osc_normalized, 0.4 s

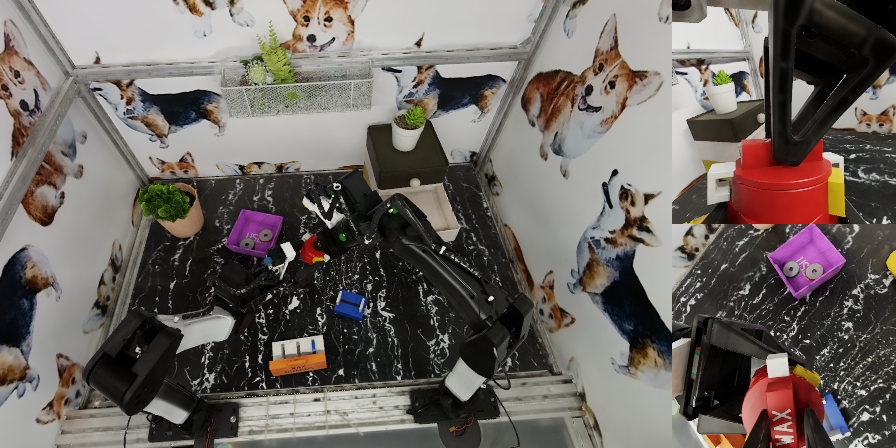R 302 -15 276, 27 54 -79, 67 -70 -25, 23. L 303 6 236, 42 -89 15, -88 -44 -17, 56. Camera -110 -26 954, 56 -3 -83, -6 -100 -1

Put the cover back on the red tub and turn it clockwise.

[-0.012, -0.011, -0.017, -0.015, 0.159, -0.433, 0.67, -0.003, -0.002, -0.003, 0.000, 0.000, 0.000, 0.09]
